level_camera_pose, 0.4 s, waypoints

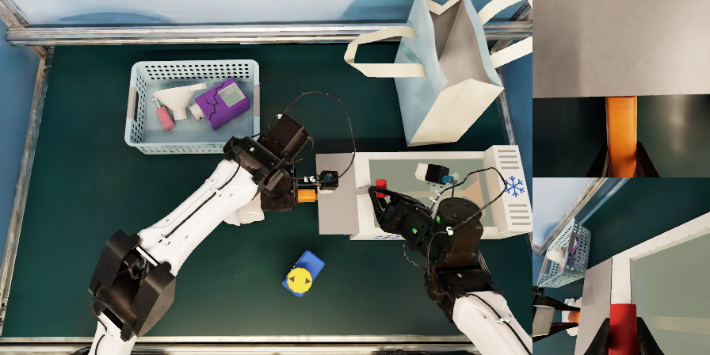R 218 747 193, -45 50 74, 75 67 0, 20. L 42 792 202, 34 94 -2, 0 -2 -100, 22. Camera 853, -1 96 29, 100 1 0
R554687298455550574575567500020 L510698301534594498500498400022

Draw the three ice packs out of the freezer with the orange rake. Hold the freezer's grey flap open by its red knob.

R557685299457548577573568498000 L511698301533594498500498400000
